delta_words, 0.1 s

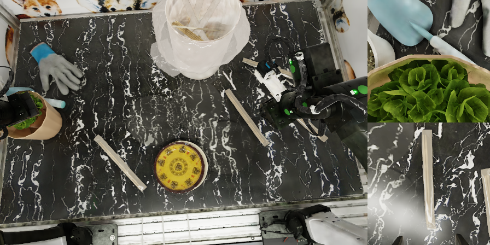R 215 570 180, -15 96 24, 84 0 54, 44. L -461 633 189, -15 94 29, 90 1 43, 80. Camera 746, -1 97 24, 100 1 0

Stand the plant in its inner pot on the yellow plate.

R right 0 tipaway 0 open 1 L right 2 down 8 near 3 tipnear 1 close 11
